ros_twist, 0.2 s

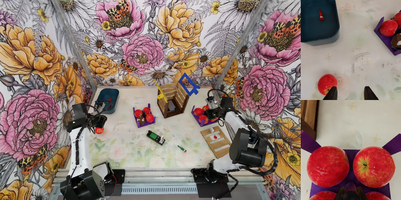R 384 -355 117, 60 17 -78, 29 -96 1, 16. L 278 346 203, 64 -18 -75, -26 -97 1, 36. Camera -138 63 879, 64 -1 -77, 0 -100 1

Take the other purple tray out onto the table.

right_twist: {linear: {x: 0.033, y: -0.017, z: -0.071}, angular: {x: 0.02, y: -0.10, z: -0.08}}
right_gripper: {position: 0.010}
left_twist: {linear: {x: 0.000, y: 0.000, z: 0.000}, angular: {x: 0.00, y: 0.00, z: 0.00}}
left_gripper: {position: 0.036}
